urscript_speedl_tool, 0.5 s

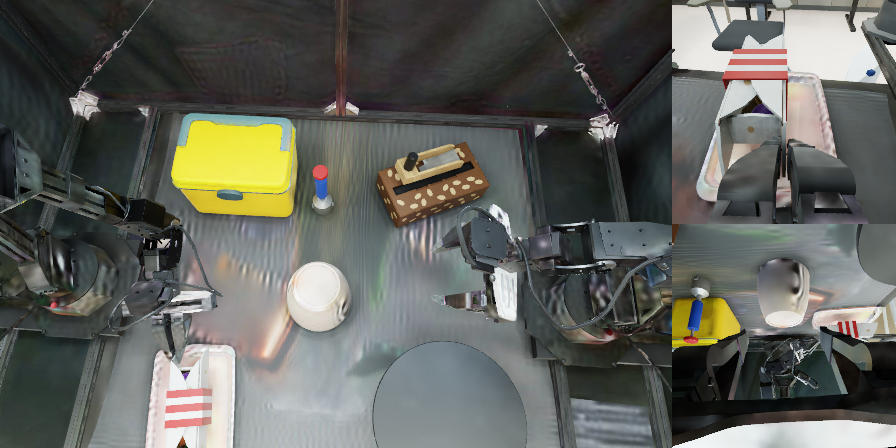R 151 647 182, -72 69 3, -7 -2 -100, 66. L -276 804 77, 6 42 -91, -100 0 -7, 3. Camera 871, 0 93 37, 100 0 0

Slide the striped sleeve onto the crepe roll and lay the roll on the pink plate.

speedl(in_tool([-0.001, 0.000, -0.001, 0.00, 0.00, 0.00]), a=5) # right
rq_move(0) # right
speedl(in_tool([-0.005, 0.004, 0.005, -0.04, 0.00, 0.01]), a=5) # left
rq_move(255) # left
